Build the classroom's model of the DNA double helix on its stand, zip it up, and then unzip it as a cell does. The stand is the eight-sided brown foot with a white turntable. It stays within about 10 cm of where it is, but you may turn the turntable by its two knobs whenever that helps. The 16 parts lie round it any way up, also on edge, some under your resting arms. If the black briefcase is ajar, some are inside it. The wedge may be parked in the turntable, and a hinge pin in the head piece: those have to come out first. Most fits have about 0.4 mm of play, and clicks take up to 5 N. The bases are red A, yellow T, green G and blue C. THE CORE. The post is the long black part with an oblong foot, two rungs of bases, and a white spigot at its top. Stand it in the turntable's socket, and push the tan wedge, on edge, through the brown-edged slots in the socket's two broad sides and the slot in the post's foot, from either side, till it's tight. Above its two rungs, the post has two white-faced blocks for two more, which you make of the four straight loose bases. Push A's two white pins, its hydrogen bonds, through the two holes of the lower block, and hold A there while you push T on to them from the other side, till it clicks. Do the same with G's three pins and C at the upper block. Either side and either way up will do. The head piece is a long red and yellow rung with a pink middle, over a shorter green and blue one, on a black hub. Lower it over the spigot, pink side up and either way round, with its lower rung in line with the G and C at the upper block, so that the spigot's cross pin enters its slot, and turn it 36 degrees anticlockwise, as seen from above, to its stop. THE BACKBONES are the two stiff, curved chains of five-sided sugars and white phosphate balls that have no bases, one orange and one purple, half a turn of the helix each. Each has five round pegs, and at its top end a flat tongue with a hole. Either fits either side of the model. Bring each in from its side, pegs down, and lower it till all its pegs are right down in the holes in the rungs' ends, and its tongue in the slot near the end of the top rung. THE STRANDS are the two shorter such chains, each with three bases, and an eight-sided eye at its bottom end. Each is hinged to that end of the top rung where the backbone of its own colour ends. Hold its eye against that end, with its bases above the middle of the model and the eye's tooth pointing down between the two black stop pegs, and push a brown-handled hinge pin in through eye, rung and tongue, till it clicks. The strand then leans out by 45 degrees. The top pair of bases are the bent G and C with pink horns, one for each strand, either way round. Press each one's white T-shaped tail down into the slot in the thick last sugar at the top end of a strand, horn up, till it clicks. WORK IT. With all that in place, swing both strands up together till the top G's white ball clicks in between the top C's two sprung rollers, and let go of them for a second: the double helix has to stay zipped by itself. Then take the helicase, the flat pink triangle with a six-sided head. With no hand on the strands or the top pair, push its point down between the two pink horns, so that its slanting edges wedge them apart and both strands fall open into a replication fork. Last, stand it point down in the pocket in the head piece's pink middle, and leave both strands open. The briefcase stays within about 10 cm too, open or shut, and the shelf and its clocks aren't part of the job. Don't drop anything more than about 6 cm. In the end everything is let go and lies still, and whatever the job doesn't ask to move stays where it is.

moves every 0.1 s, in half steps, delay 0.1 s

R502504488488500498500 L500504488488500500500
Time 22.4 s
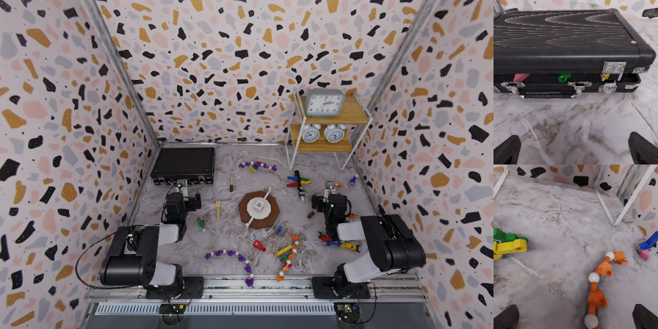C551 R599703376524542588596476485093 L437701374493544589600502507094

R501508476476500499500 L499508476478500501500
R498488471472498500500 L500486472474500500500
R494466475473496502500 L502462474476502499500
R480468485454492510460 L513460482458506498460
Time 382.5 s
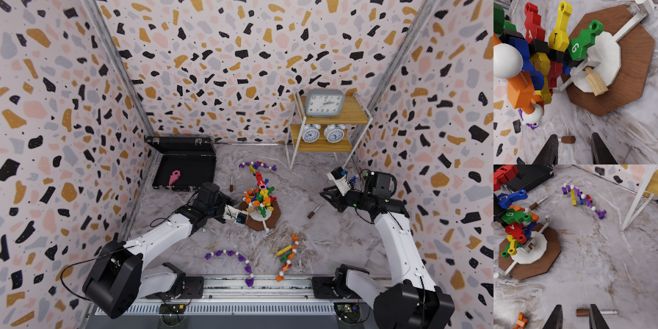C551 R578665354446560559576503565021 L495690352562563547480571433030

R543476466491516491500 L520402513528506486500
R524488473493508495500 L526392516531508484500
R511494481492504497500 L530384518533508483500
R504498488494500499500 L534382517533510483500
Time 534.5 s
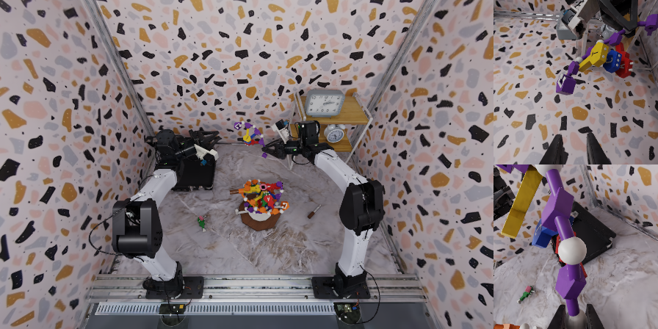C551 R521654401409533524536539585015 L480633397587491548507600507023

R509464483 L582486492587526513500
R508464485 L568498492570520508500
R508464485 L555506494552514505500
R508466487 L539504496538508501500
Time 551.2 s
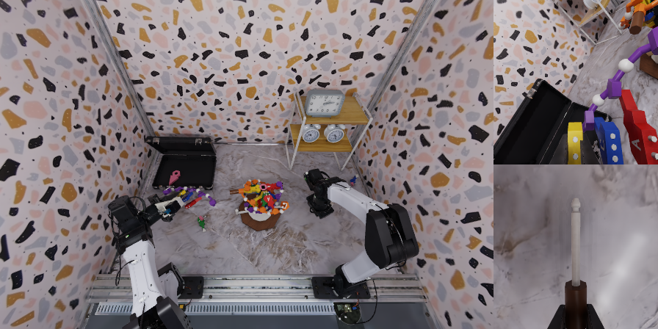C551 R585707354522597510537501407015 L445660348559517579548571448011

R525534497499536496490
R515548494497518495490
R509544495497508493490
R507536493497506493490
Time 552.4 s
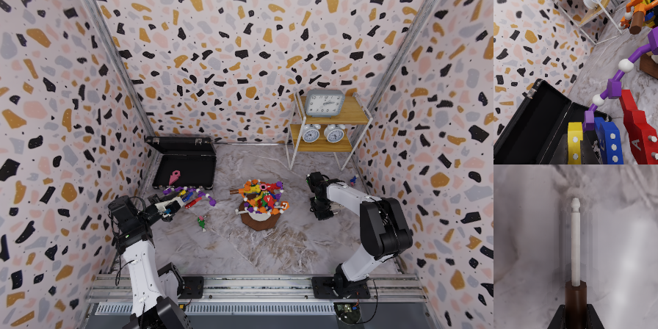C551 R589713353525597504518500402015 L445660348559517579548571448011

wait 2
R500506500
R498512502
R498516502
R498518500496500499490
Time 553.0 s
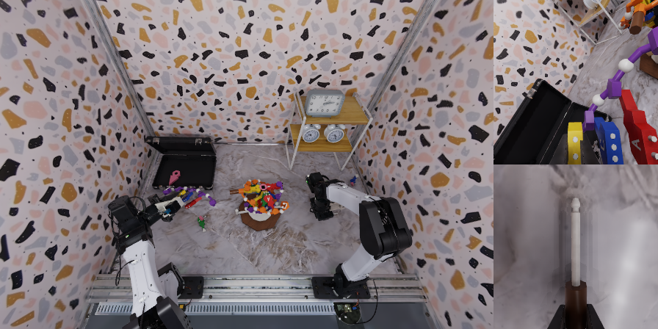C551 R589714353525597504518499402015 L445660348559517579548571448011

R500518500
R498518498496500499490
R498510500
R498504500
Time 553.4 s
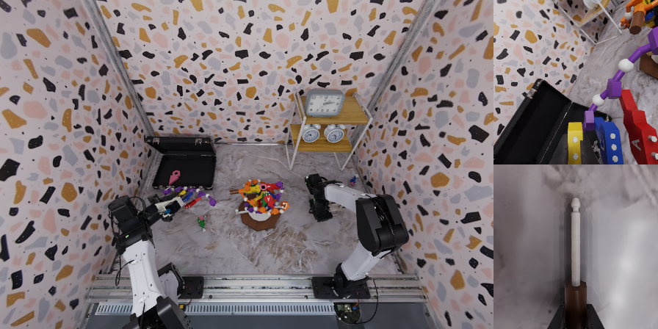C551 R589717352526597501517497402015 L445660348559517579548571448011

hold
hold
R498502502500498500516
R498502502500498500516
R498500502500498500514
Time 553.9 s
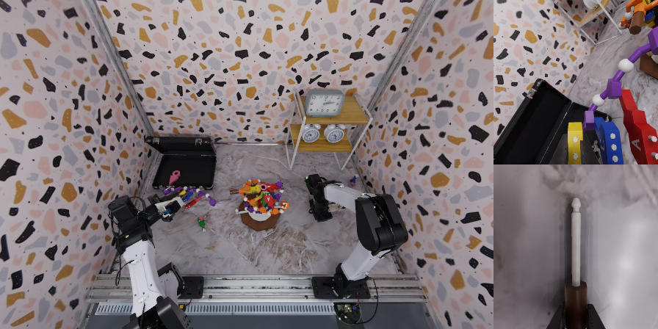C551 R589718352526597501517497402029 L445660348559517579548571448011

hold
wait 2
R496486499506498501500
R494472497512498504500
R492462499516498504500
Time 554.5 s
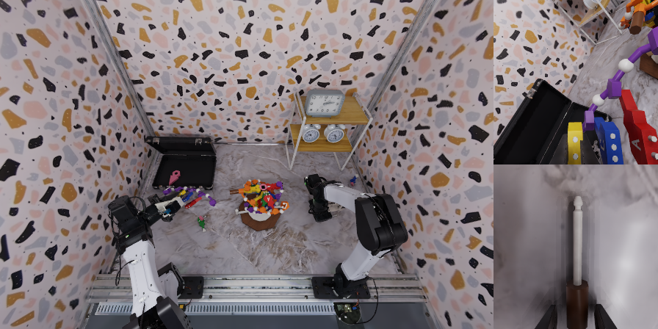C551 R589718352526597502518497402030 L445660348559517579548571448011

R490452503520498505500
R485444504521490505500
R484440500521482505500
R490454497508460499500
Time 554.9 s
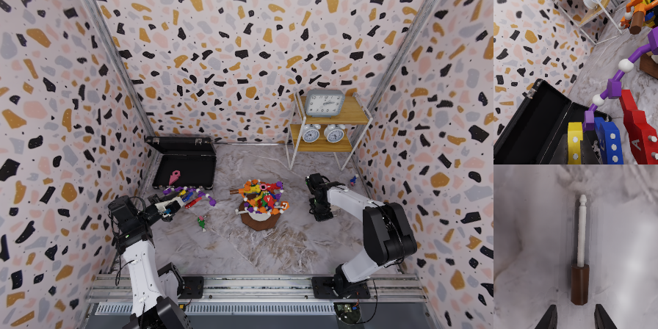C551 R587711353524596511521506402030 L445660348559517579548571448011

R496470497493438493500
R501488494482424487500
R501494494476416484500
R500494498476412484500
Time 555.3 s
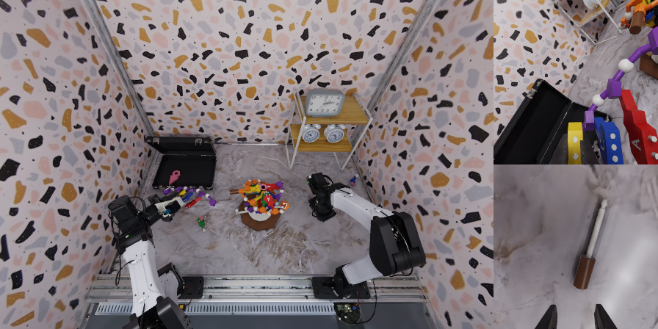C551 R586707352523596516546504411030 L445660348559517579548571448011

R500494500476410484500
R499492504476410484500
R499490506476410486500
R499488510478410487500
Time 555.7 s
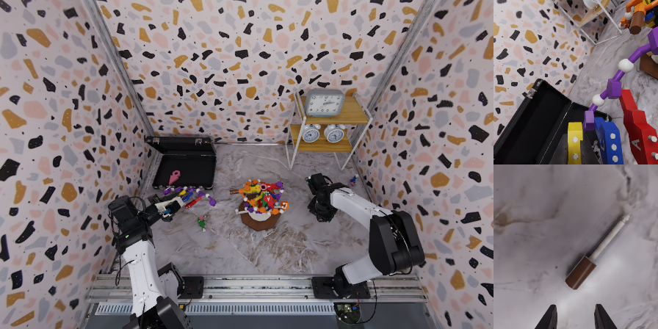C551 R586708351524596513578489438030 L445660348559517579548571448011

R497488510477410489500
R497488510477412489500
R497488510477412489500
R497488510477414491500
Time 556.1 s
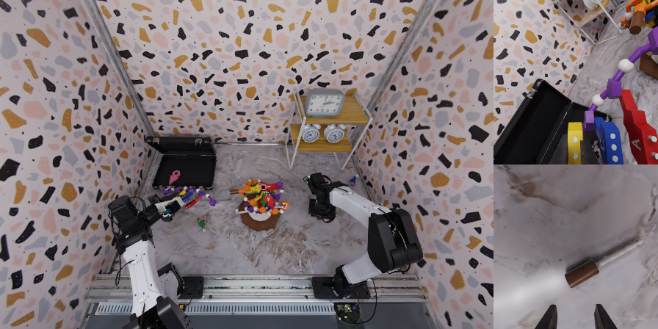C551 R586708351524596511595478478030 L445660348559517579548571448011

R497488510477414491500
R497490510477414491500
R497490510477414493500
R497490508477414493500
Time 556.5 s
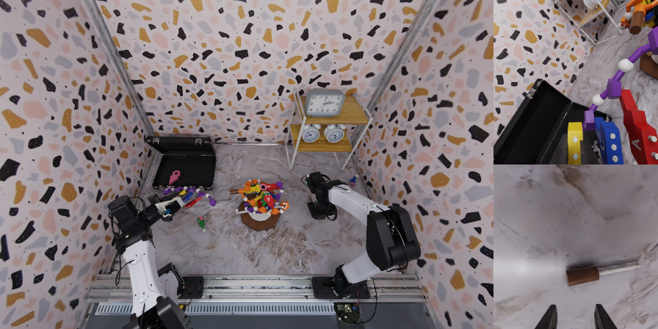C551 R586708351526596509593473525030 L445660348559517579548571448011

R495490509477416495500
R495490507477416495500
R495490507477416495500
R495490507476416497500
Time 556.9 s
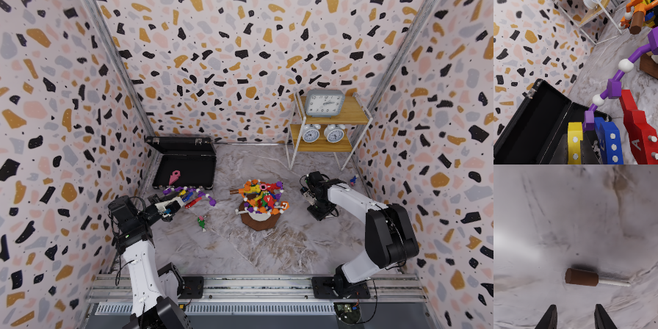C551 R586708351527596507577474558030 L445660348559517579548571448011

R495490507476416497500
R495492507476416497500
R495492505474416498500
R495492505474416498500
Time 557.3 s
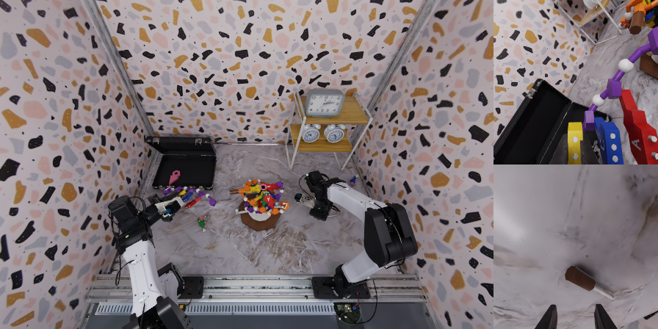C551 R587708351527596506547481586030 L445660348559517579548571448011

R493492505474416498500
R493492503476422499500
R495492503478430501500
R495492505482444501500
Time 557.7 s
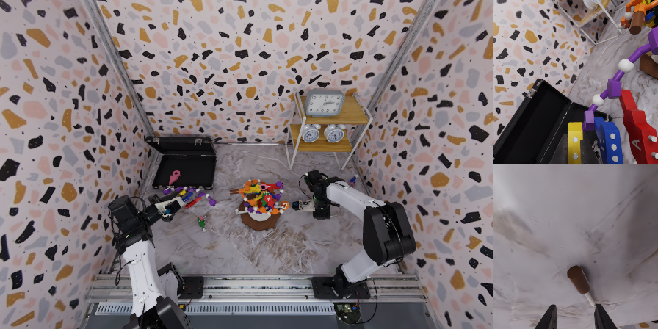C551 R587708351528596505511491599030 L445660348559517579548571448011

R493492505486454502500
R493492503488464502500
R493492503490472503500
R495492503492482503500
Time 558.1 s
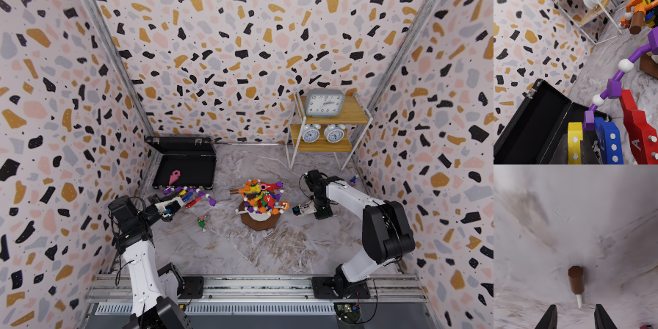C551 R587708351528596505489498599030 L445660348559517579548571448011

R494494501495488505500
R494494499497494506500
R494492499497496506500
R494492499497498506500
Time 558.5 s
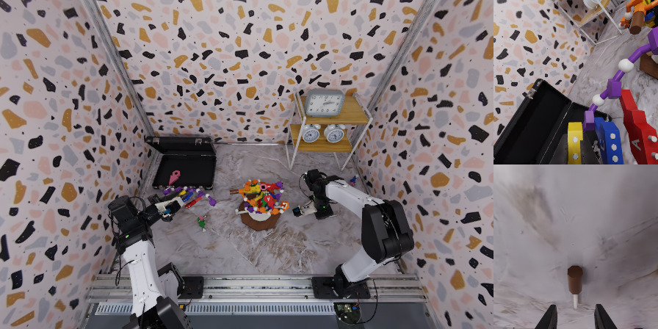C551 R587708352528596504483500599030 L445660348559517579548571448011

R494494499
R494496501
R496498499
hold
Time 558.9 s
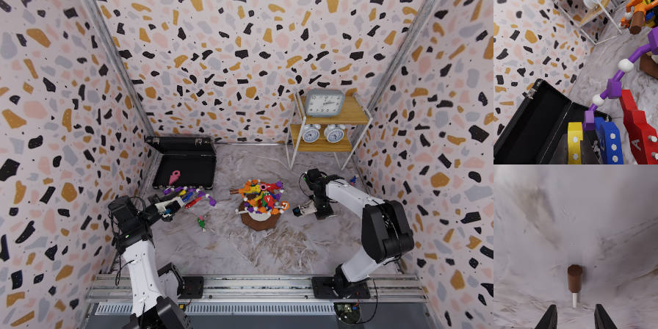C551 R586707352527596504482501598030 L445660348559517579548571448011

hold
hold
hold
hold
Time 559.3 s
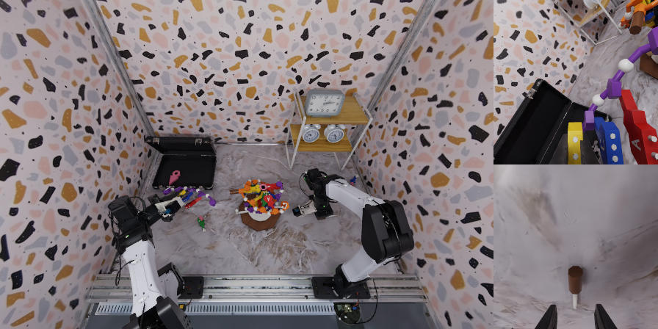C551 R586707352526596504482501598030 L445660348559517579548571448011

R506516511506500501500
R509532520510500501500
R511542524512498502500
R510546512508498499500
R510542503504500499500
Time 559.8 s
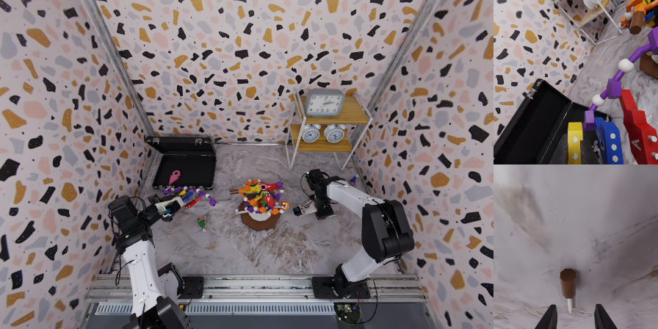C551 R587710354525597507482498598030 L445660348559517579548571448011

R510536499
R510532497498502500500
R509530495
R507530491
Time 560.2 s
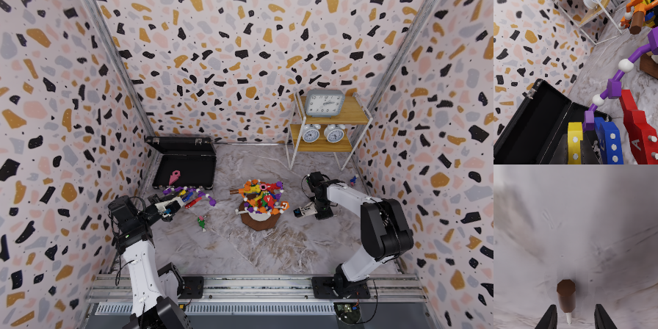C551 R588714354525596508483497598030 L445660348559517579548571448011

R508530487496500497500
R508528487
R507524493
R505520493
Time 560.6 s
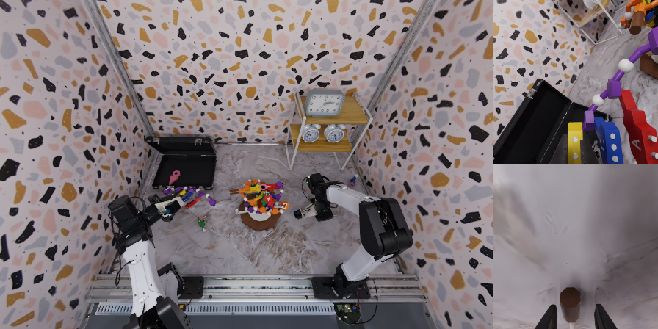C551 R589716353525596507483498598030 L445660348559517579548571448011

R505516495
R503516492
R503514492
R503514492
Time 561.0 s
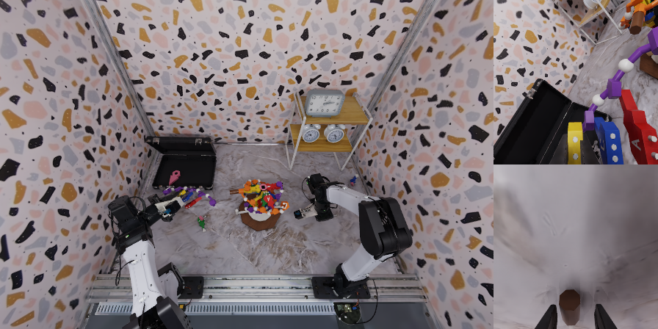C551 R589716353525596507483498598030 L445660348559517579548571448011

R503512494
R503508496
hold
hold
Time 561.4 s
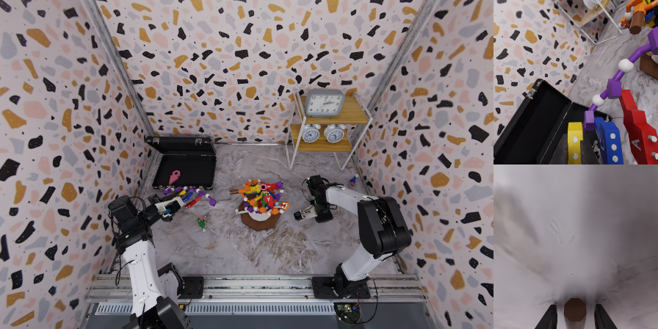C551 R589718352526596506483499599030 L445660348559517579548571448011

hold
hold
R500498500500500500470
R500498500500500500470
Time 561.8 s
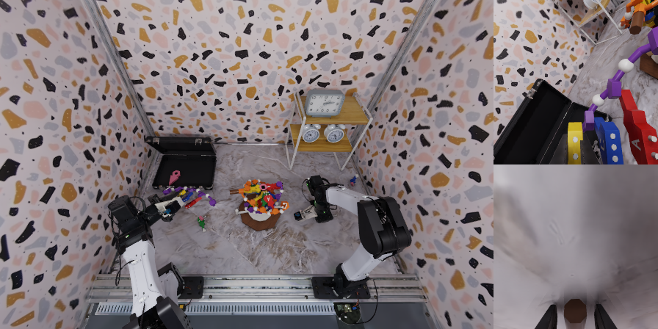C551 R589718352526596506483498599015 L445660348559517579548571448011

R500500500500500500486
R500500500500500500486
R500500500500500500486
R503484492496500499490
R504470484492500499490
R504454488
R500442502500500500490
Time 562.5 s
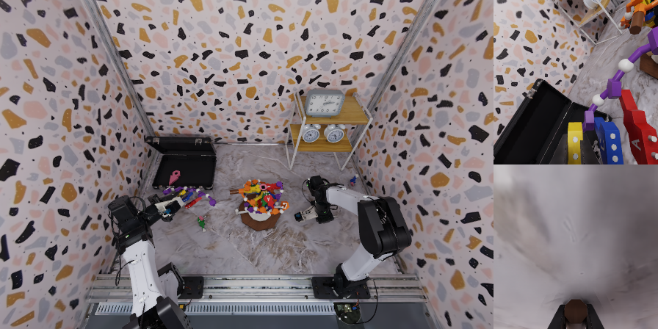C551 R590717350526596503483502599015 L445660348559517579548571448011

R496434512506500501490
R496434512508500501490
R497452508
R498468502
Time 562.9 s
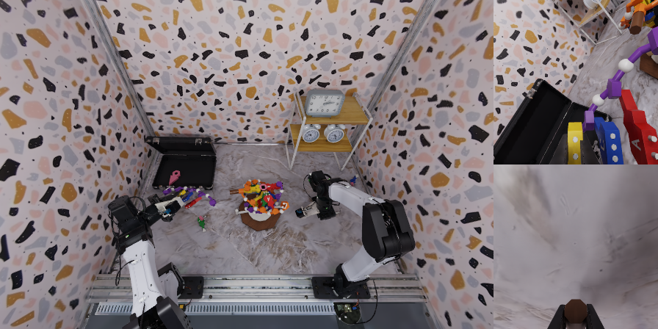C551 R589709352526597505483500599015 L445660348559517579548571448011

R500480500
R498482502
R497482504
R497482506
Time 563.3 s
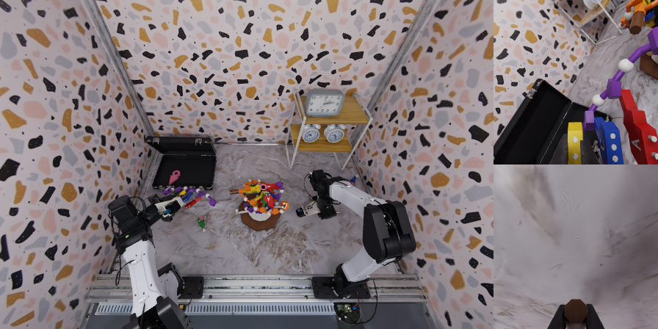C551 R590709351526597503483501599015 L445660348559517579548571448011

R497482506
R499486506
R500494502
hold
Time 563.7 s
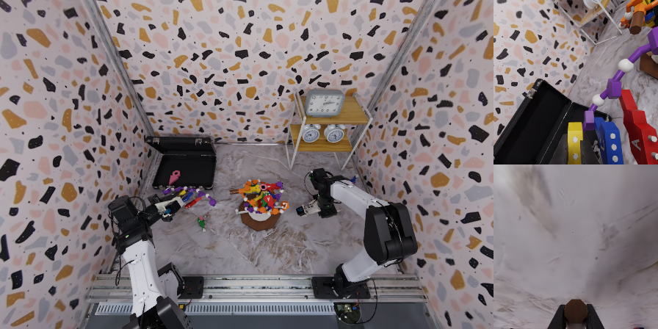C551 R589707352526597505483499599015 L445660348559517579548571448011

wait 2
R487500518518530513490 L500492528495492509490
R474500537534560527490 L500484559489486519490
R469496546545578539490 L519458581490492527490
R469496548548586545490 L528444589494494527490
